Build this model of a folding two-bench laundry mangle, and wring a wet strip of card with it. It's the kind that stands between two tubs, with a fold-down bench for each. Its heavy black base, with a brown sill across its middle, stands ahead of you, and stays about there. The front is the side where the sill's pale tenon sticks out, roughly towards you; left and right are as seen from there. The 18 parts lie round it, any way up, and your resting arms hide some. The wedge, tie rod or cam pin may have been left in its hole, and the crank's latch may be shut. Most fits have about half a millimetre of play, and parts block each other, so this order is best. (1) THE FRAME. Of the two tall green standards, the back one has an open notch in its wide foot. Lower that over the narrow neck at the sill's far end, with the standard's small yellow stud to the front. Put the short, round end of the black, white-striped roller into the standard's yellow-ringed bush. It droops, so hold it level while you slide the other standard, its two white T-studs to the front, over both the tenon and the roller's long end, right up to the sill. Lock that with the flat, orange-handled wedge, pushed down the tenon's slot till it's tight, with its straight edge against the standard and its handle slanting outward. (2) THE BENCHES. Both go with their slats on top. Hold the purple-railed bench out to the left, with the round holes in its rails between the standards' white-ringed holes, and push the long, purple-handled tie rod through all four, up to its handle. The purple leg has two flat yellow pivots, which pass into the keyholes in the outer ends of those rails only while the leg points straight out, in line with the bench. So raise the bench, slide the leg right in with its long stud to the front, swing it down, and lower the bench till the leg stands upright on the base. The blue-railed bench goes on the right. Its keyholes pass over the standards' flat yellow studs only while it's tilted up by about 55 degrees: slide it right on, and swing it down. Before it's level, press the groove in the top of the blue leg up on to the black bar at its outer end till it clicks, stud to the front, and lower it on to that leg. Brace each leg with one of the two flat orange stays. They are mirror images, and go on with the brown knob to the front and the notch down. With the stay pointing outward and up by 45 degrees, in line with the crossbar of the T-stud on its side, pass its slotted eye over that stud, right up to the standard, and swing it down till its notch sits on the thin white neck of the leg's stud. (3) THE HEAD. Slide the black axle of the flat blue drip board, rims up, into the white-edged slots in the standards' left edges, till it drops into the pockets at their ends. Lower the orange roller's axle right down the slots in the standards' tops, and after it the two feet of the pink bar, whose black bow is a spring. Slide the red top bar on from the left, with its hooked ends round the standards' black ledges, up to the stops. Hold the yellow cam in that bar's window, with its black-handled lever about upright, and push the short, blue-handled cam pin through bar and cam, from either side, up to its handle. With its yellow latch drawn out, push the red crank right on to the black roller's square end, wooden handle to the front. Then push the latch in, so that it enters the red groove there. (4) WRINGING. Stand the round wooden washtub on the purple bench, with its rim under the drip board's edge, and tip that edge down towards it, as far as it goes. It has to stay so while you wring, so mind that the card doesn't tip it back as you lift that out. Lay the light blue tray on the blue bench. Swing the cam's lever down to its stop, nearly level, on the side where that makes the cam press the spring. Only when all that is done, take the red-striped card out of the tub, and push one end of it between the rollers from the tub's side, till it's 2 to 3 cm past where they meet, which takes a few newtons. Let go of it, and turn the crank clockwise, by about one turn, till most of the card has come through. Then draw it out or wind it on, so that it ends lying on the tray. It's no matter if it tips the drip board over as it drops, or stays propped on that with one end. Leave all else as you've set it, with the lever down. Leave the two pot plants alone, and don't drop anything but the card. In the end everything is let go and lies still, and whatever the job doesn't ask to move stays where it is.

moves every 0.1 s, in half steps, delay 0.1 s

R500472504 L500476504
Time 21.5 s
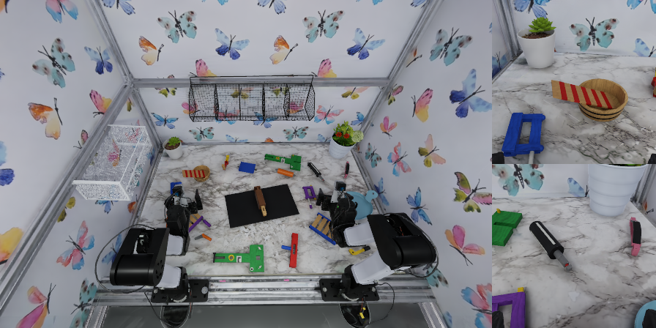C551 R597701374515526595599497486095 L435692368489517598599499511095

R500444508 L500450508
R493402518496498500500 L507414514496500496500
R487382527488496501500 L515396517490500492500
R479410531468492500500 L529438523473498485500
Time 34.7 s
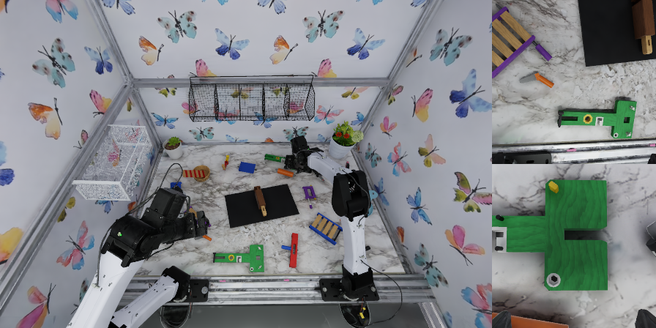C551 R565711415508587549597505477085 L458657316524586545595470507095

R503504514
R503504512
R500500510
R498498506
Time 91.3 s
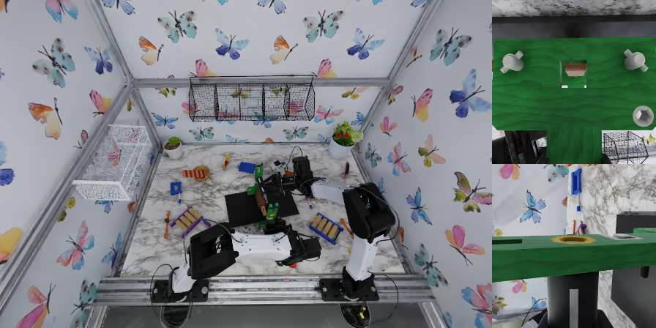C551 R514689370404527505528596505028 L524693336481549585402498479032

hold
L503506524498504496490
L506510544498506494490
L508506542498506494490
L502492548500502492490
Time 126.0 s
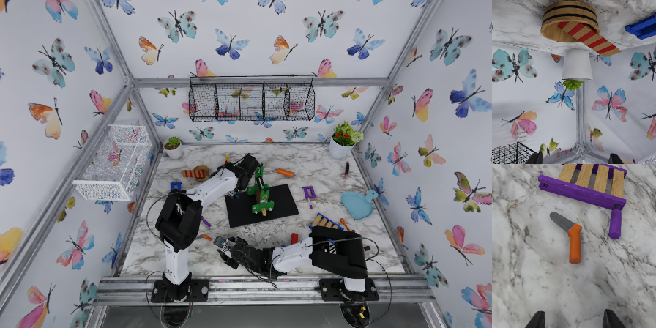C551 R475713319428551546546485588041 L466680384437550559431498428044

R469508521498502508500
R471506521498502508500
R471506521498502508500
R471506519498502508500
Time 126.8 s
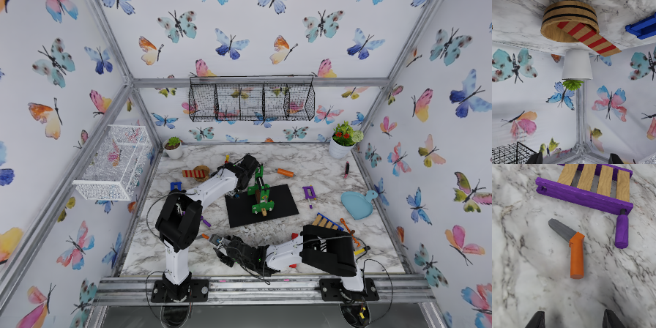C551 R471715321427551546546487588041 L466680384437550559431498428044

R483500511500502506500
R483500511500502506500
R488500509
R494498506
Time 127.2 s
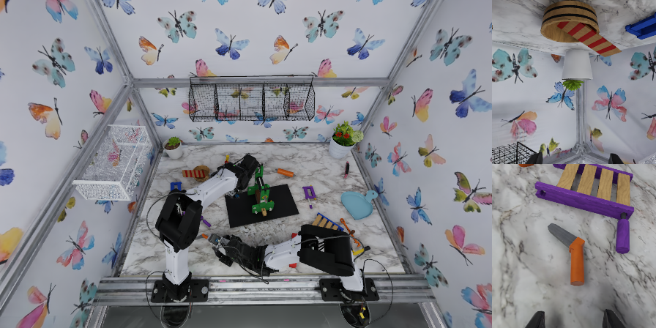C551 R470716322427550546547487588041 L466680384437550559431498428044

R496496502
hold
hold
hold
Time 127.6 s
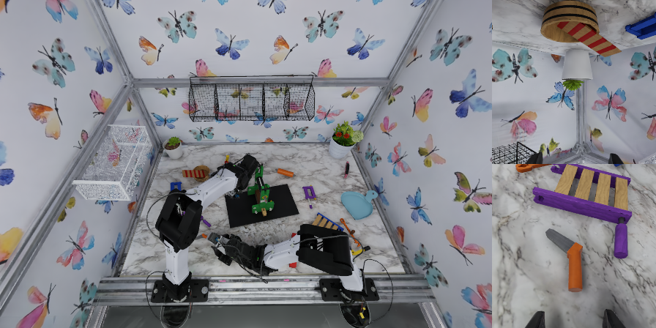C551 R469715323426549547547488587041 L466680384437550559431498428044

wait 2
R489512512
R477520523498502500500
R471526529
R471526527
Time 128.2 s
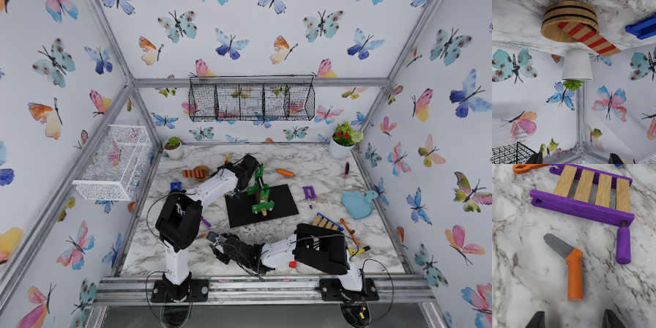C551 R467716324426549547548489587041 L466680384437550559431498428044

R477518517
R481512511
R490506504
R498506502
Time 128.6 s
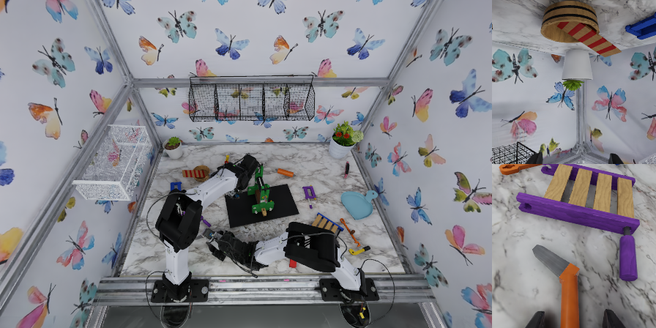C551 R462719328427549548549489586041 L466680384437550559431498428044

R502506500500500496491
R502506500500500496491
R502506500500500496495
R504508500
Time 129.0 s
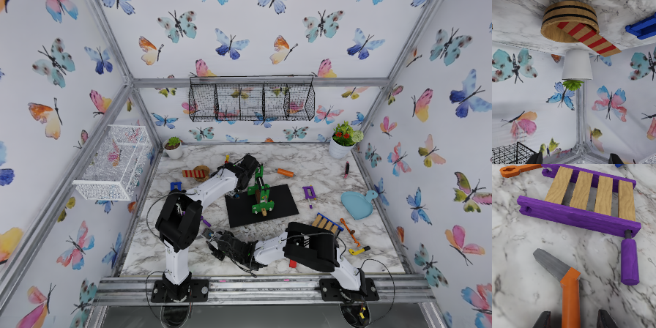C551 R462719328426548548549489587033 L466680384437550559431498428044

R504508498
R504508498
R504506498500498498490
R502504500500498498490
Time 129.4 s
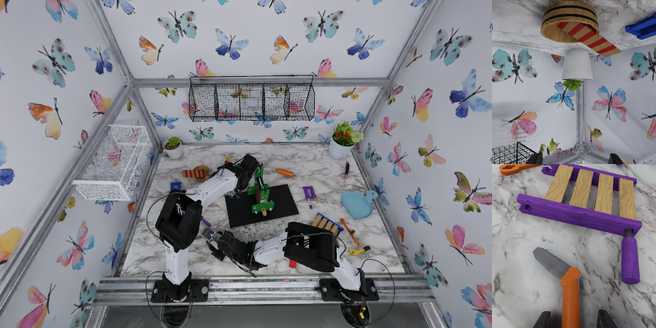C551 R462720328427549547549489587030 L466680384437550559431498428044

R502504500500500498495
R502504500
hold
hold
R502504500500498498477
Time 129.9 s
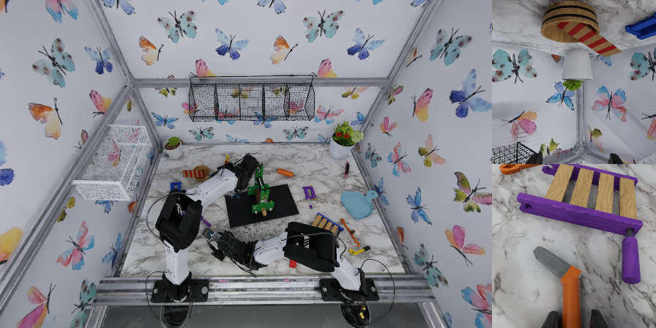C551 R462720328427549547549489587024 L466680384437550559431498428044

R502502500500498500477
R502502500500500500490
R502502500500500500490
R502502500500500500490
R502492498
R502482498
R502468498
R502456498
R502438498
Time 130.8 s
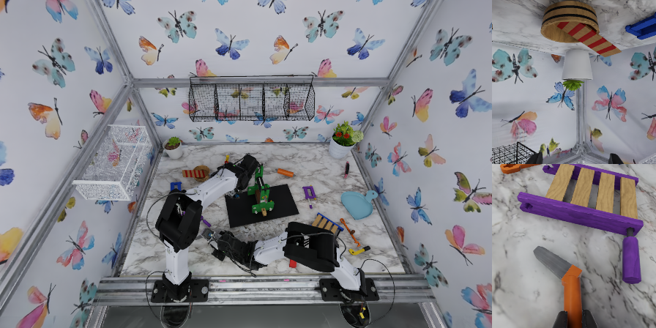C551 R462720328427549547548489587011 L466680384437550559431498428044

R500420498
R496422500
R490428500504500508490
R486438501504500510490
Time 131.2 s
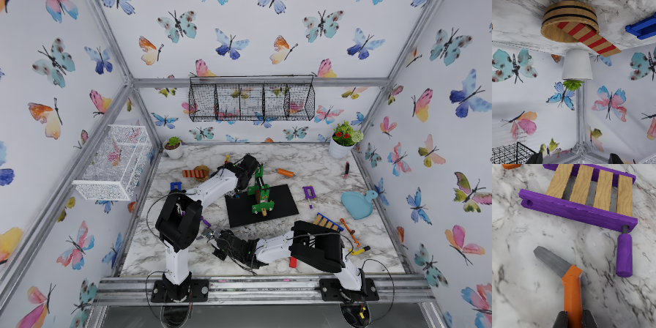C551 R464717327429553546547488587011 L466680384437550559431498428044

R488446501504500510490
R486444501503500512490
R484442501503500514490
R484444501503500514490
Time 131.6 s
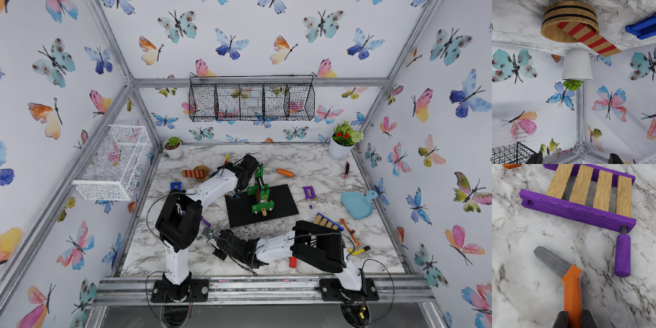C551 R464716327429554546547487587011 L466680384437550559431498428044

R488456501504500510490
R494478502502502506490
hold
R500506500
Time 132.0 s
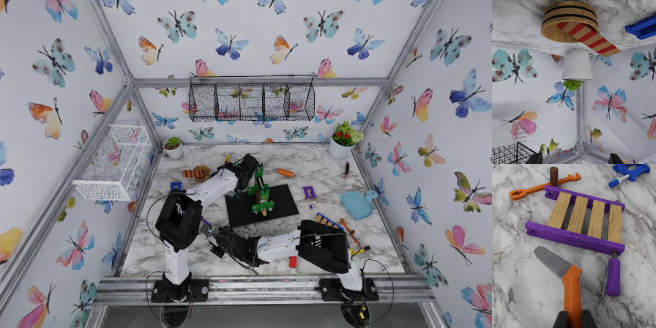C551 R462709328427549547548489587011 L466680384437550559431498428044

R502506502
R502506502
R502506502
R502506502
R502506502
R502506500
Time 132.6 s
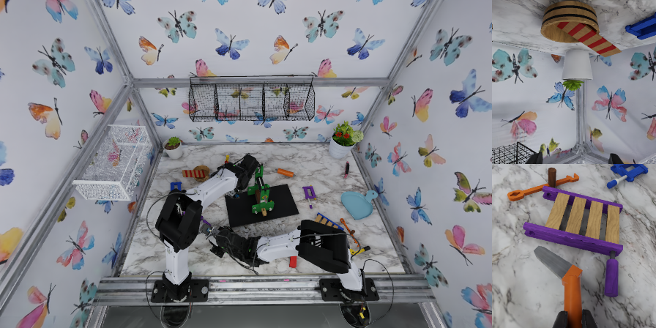C551 R462709328427549547548488587011 L466680384437550559431498428044

R500506500
R502508500
R502508500
R500508498
R500508498
R502508500
R502508500
R502508500
R530514509505504484490 L508510492491500486500
R559520521509510468490 L517520487481500473500
R555520517508510468490 L515516489483500475500
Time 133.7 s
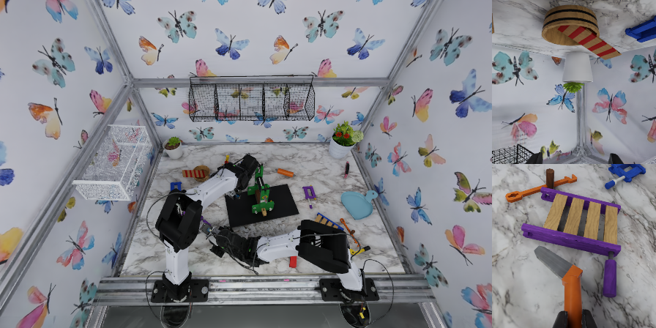C551 R463710329428550549549487586011 L466681384439553558430498428044

R573504519510512464490 L518504491485498469500
R585478526512512467490 L520500491486498463500
R583468526513512471490 L520494491486496465500
R589464528513512469490 L523490487486496463500
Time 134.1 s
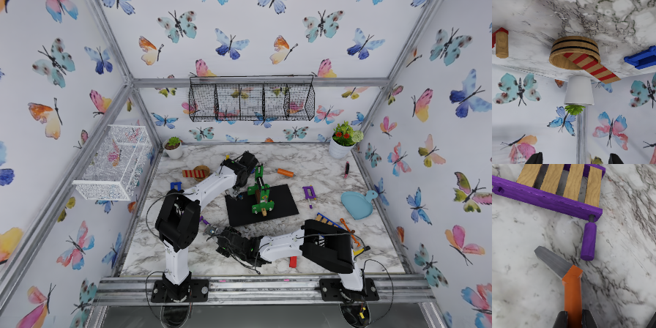C551 R470713330438558553551478583011 L469683382446564554430502428044

R595472525514512463490 L527486483484494461500
R595482521512510461490 L525488481484494463500
R603482521512510459490 L525484477484494463500
R607480521514510457490 L527486473482494461500
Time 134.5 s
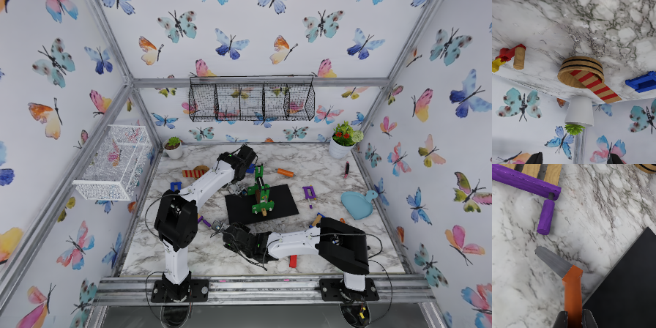C551 R482708334451562561552465578011 L473681381459578547433510426044

R603482517512510461490 L525486473482494465500
R603478519512510457490 L529478471482492459500
R607478523512510455490 L534472466480490455500
R593482518510508460490 L527478469484492463500
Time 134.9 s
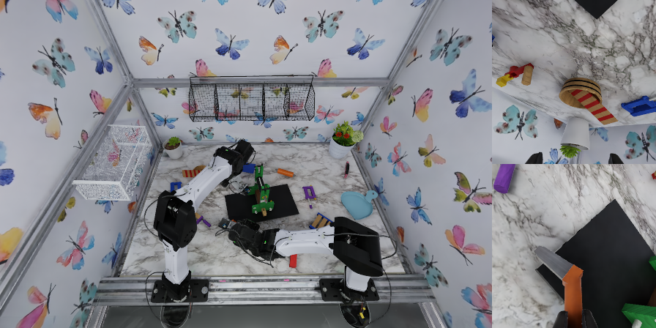C551 R495705337464566566548452573011 L477680378472587540438514423044

R593480524512508457490 L534476466482492459500
R595480526512508451490 L540476462480490455500
R599476533513508443490 L548472460478488447500
R598468537513508441490 L552474458479488445500
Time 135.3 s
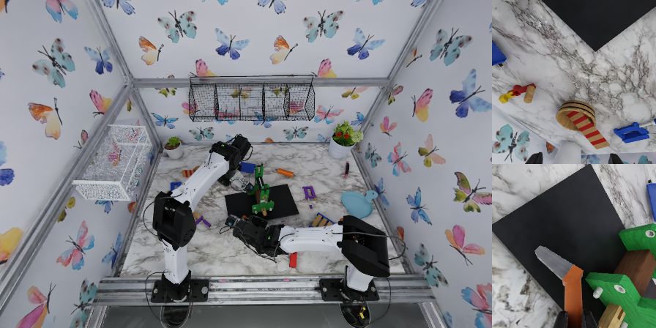C551 R506704341480568571541440569011 L481678374487594530444518419044

R588454538513508445490 L552480452475488445500
R584450538511508446490 L554480451475486443500
R580450534510508448490 L556474449473486443500
R577452532508506450490 L555470447473486443500
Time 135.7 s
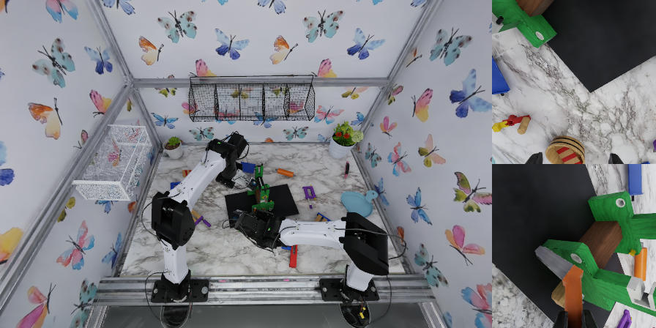C551 R516699347498566575529429564011 L487678370508598518454520413044

R561464519506504460490 L542472456478490457500
R550486510504502468490 L538472456478492459500
R540504506501502474490 L536470456478492461500
R532508506501502478490 L530472461482492467500
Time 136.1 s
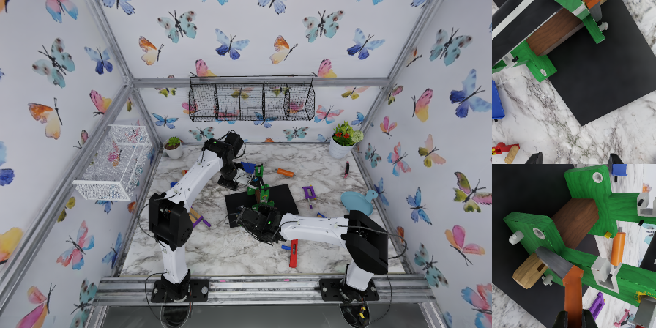C551 R522696351509563577521423561011 L493677365526596508463518409044

R530508503501502482490 L528468463484492467500
R530504503501502482490 L526468465483494469500
R530500503501502484490 L524468467485494471500
R528500503501502486490 L521468471485494473500
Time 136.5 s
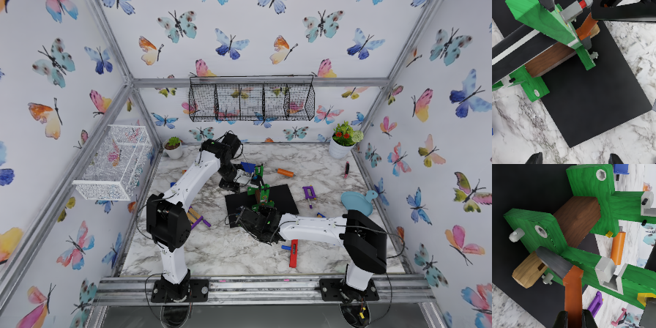C551 R522697351510563577519423561011 L496675361537593501468514406044

R528500503501502486490 L521468471487494473500
R526500501501502488490 L521466471487496473500
R520500501500502490490 L519464473487496475500
R512498499 L517466479491496478500
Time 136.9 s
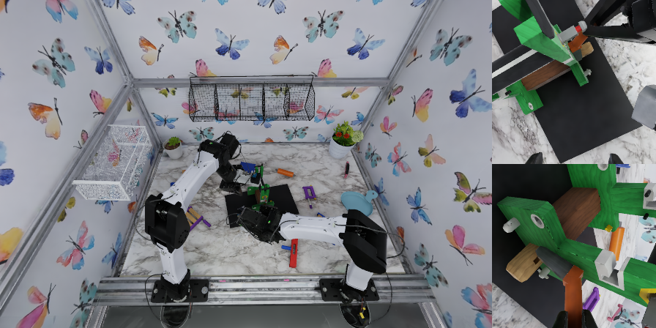C551 R525697351513563577516422561011 L498674359544590497472510405044

R504498498 L513470481493498484500
L509472482497498486500
L507474484499500488500
R496500496 L507474486498500490500
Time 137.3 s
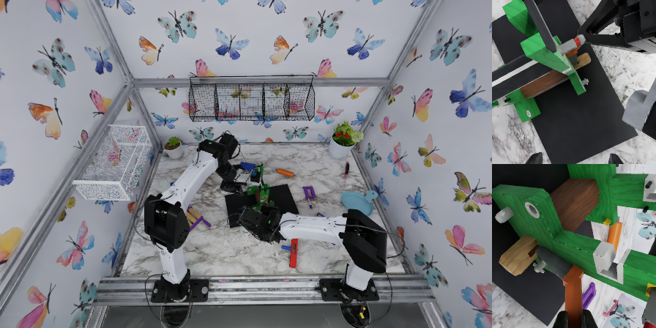C551 R526696352515562577514421560011 L499673358548588495473509404044

R498500498 L507474488500500490500
R496500498 L504478490500500492500
R496500498 L502484494
R496500498 L500492496
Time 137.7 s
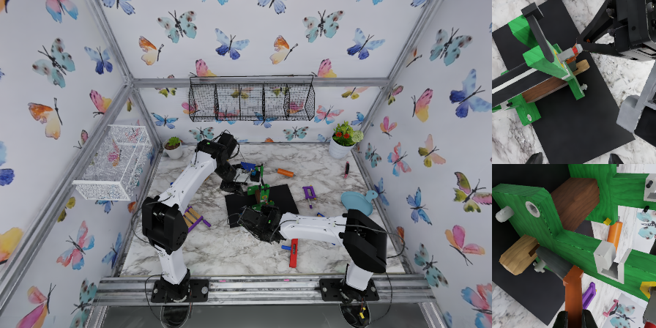C551 R526697352515562577514421560011 L500671357551586495474510404044

R496500498
R496500498
R496500498
R496500498
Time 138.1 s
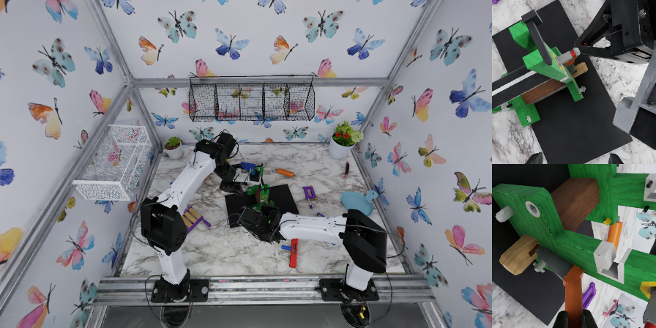C551 R526697352515562577514421560011 L500670356552585494474509404044

hold
hold
hold
hold
hold
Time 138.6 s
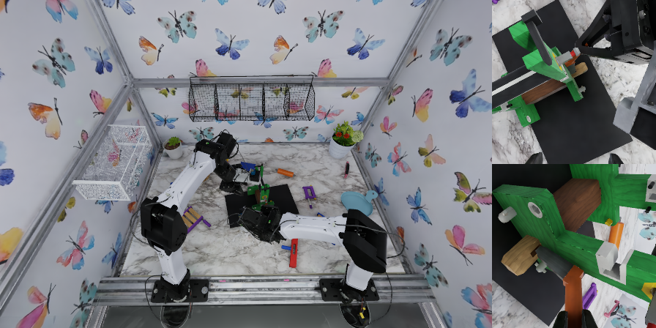C551 R526697351515563577514422561011 L500670356552585494474510404044

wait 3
R500500500
R500504500498500502490
R500504500
R500506500
R500504500498498504490
R500504502
R500504502
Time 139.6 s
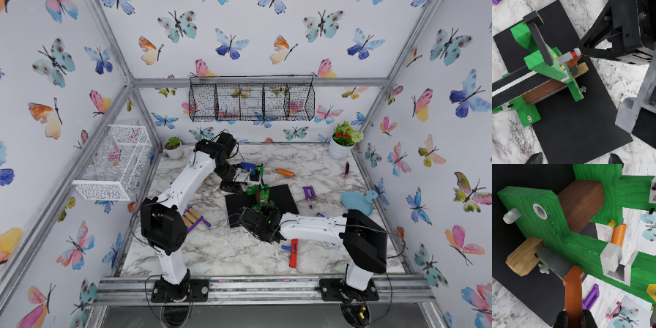C551 R526697351514563576514423562011 L500670356552585495474510404044

R500506504
R502506504498498502490
R502506502
R504508500
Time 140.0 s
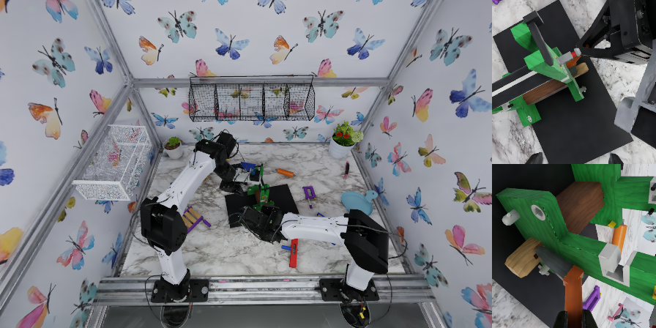C551 R526697352513564576515423562011 L500670356552585495474510404044

R506506500
R506506500
R504506498
R500506498500498494490
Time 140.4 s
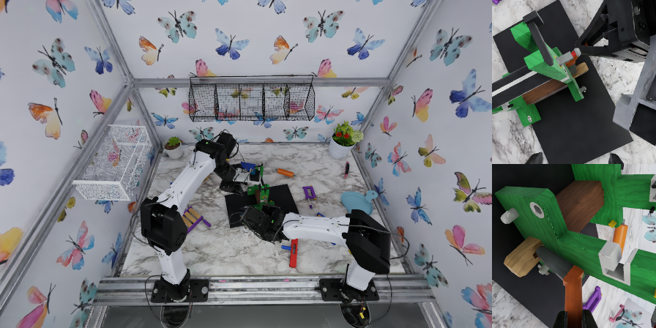C551 R526698352512564576516423562011 L500670356552585495474510404044

R498506496500498490490
R496506496503498484490
R496506498503500478490
R492506500505500474490
R490504502505502474490
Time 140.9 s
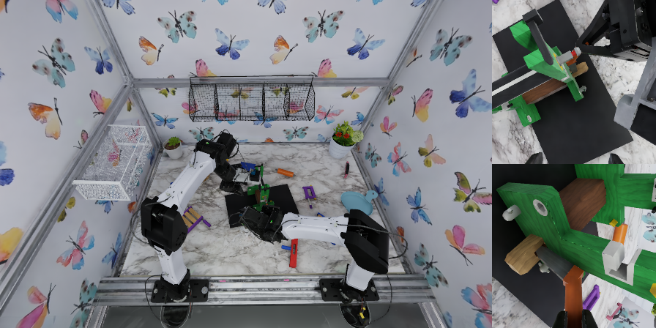C551 R526698351514563576512423562011 L500670356552585494474510404044

R492506500507502476490
R492506500507502476490
R492508500507502476490
R490508500507500474490
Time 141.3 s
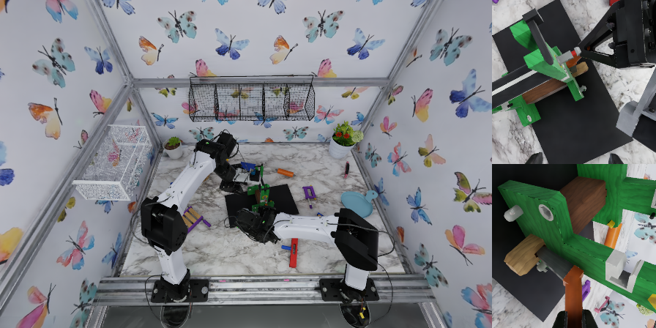C551 R525697351520560577505421561012 L500670356552585495474510404044

R490510500507500474490
R490510500507500474490
R490512498505502476490
R490512498505502476490
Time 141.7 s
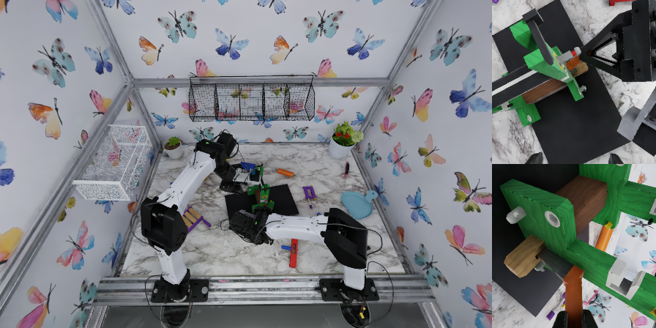C551 R523698351526556579497419559011 L500670356552585495474510404044

R492510498505500480490
R496506498505500486490
R496502498504500492490
R496502500504500492490
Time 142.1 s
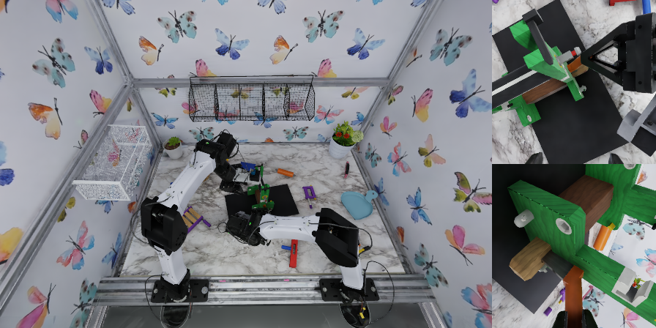C551 R522699351530554579492419559011 L500670356552585495474510404044

R496502500504500492490
R496502500504498492490
R496502500504498492490
hold
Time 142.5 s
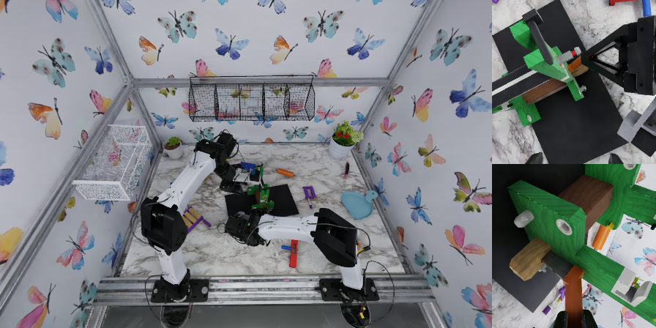C551 R522699351531553579491419558011 L500670356552585495474510404044

hold
hold
hold
hold
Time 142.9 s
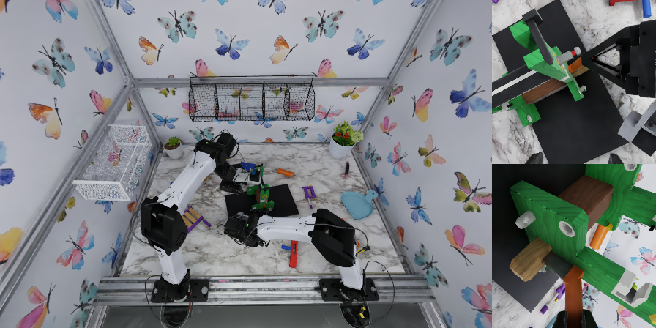C551 R522699351531552580489419557011 L500670356552585495474510404044

R502510496496500500490
R502520492492500500490
R502530490490502500490
R502540490488502497490
R502538490488502499490
R502536490490502500490
R502536490490502500490
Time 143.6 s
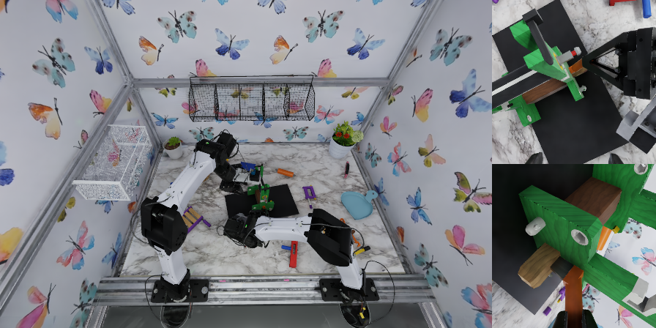C551 R522701351532551580489419557012 L500670356552585495474510404044

R502536490488502499490
R503530488488502499490
R503528488488502499490
R502518494492502502490
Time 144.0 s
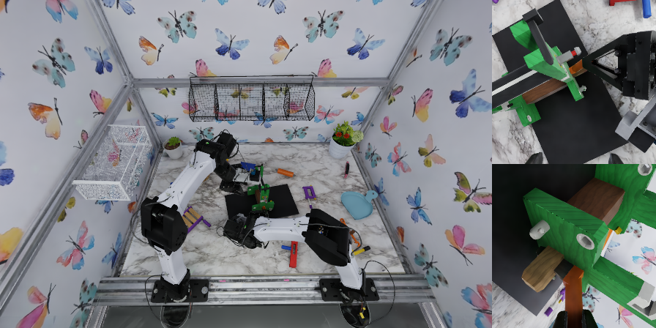C551 R522702351533550580489418556012 L500670356552585495474510404044

R502506498498500502490
R500508498
R502508496
R502508496
R500508496
R502508498
R502508496
R502508496
R502508496
R502508496
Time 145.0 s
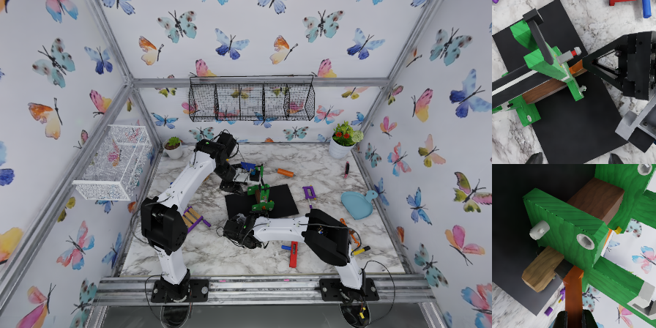C551 R522702351533550580489418556012 L500670356552585495474510404044

R502508496
R502506496
R504520492490500500490
R505534486484500497490
R505534486484500499490
